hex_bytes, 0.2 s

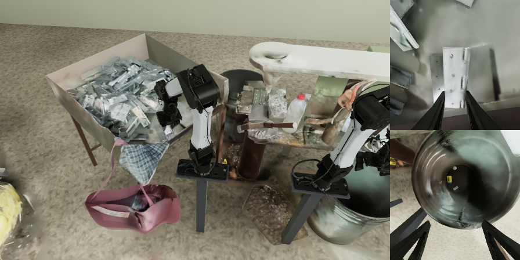R 718 912 641, 3 99 14, 97 1 -25, 94. L -125 885 865, -15 98 10, 92 10 38, 38. Camera 909, 0 72 69, 100 0 0

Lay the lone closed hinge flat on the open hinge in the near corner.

80080080080080080000A7FB7FF82D7F87D87FEFFF
